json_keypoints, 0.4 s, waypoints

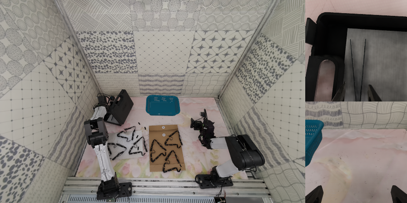R 389 -306 93, 92 -9 -37, -10 -100 0, 93. L 580 374 43, 55 -15 -82, -30 -95 -2, 31. Camera -94 78 915, 65 -5 -76, -8 -100 -1
{"right": {"points": [278.2, -295.4, 137.6, 394.5, -250.0, 92.9, 383.3, -362.6, 92.6]}, "left": {"points": [513.3, 392.7, 141.7, 572.1, 349.8, 43.0, 587.3, 398.5, 44.0]}}

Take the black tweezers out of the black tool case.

{"right": {"points": [278.2, -295.4, 137.7, 394.6, -250.0, 93.0, 383.3, -362.6, 92.7]}, "left": {"points": [513.3, 392.3, 118.3, 568.0, 348.3, 17.7, 583.4, 397.3, 17.7]}}
